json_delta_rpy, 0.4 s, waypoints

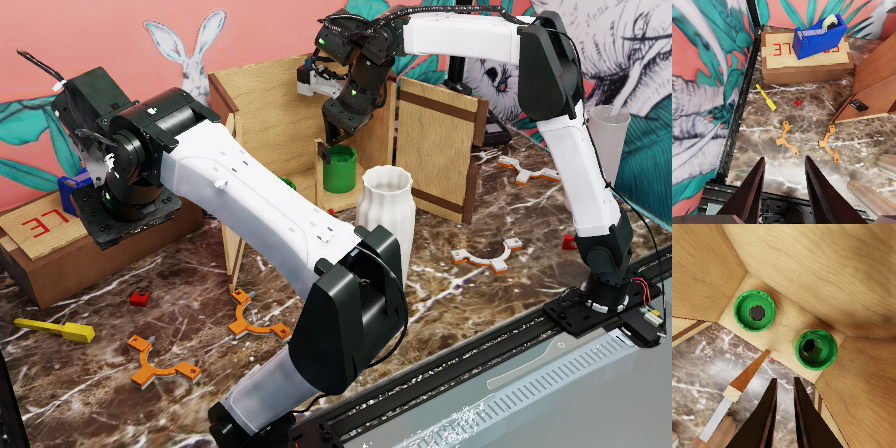R 441 -65 151, 37 18 -91, 45 -89 0, 19. L 225 367 276, 60 9 -79, 16 -99 1, 43. Camera -474 480 797, 67 -40 -62, -51 -86 0

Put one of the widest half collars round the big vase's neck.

{"right": {"position": {"x": -14.0, "y": -3.1, "z": 6.9}, "rotation": {"roll": -0.7, "pitch": 0.9, "yaw": -0.7}, "grip": 0.19}, "left": {"position": {"x": 0.1, "y": 0.0, "z": -0.3}, "rotation": {"roll": 0.0, "pitch": 0.1, "yaw": 0.0}, "grip": 0.43}}
